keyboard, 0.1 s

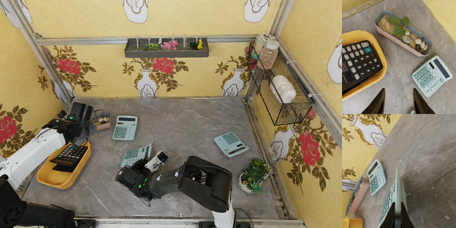R -130 768 414, -3 43 90, 63 71 -31, 8. L -398 673 501, -28 78 56, 65 -27 71, 41. Camera 859, -2 75 67, 100 3 0

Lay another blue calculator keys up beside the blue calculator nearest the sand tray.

R> f1 x8
